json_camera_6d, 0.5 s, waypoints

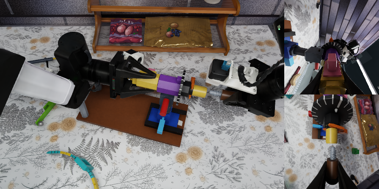R 198 4 512, -39 21 89, 24 -92 32, 26. L 16 -30 541, 97 21 -16, 6 -77 -64, 38. Camera 590, 1 -59 -81
{"right": {"position": [0.198, 0.004, 0.512], "rotation": [-0.887, -0.344, -0.309, 0.242, -0.915, 0.322], "gripper": 0.026}, "left": {"position": [0.016, -0.030, 0.541], "rotation": [0.253, -0.604, 0.756, 0.062, -0.769, -0.636], "gripper": 0.038}}

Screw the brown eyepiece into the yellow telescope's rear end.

{"right": {"position": [0.195, 0.006, 0.512], "rotation": [-0.880, -0.362, -0.309, 0.246, -0.902, 0.356], "gripper": 0.000}, "left": {"position": [0.016, -0.030, 0.541], "rotation": [0.253, -0.603, 0.756, 0.063, -0.770, -0.635], "gripper": 0.000}}
